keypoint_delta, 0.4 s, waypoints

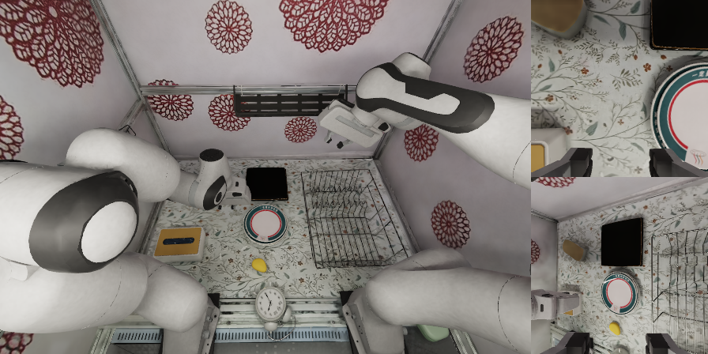R 216 468 538, -48 88 -1, 88 48 0, 39. L -161 733 467, 0 100 0, 100 0 1, 40. Camera 897, -1 76 64, 100 1 0

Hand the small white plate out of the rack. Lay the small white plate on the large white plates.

done
